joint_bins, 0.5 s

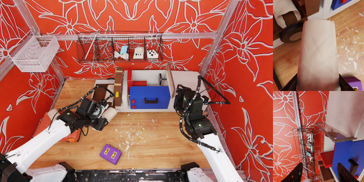R joints 13 53 55 -18 12 94, 334 -261 326, 96 1 -28, -28 -1 -96, 62. L joints -31 70 56 -45 2 1, 264 146 157, 44 -29 -85, -53 -85 2, 57. Camera -127 -54 874, 65 1 -76, 0 -100 -1

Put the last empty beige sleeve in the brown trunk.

128 128 128 128 128 128 173 163 137 145 124 123 122 43
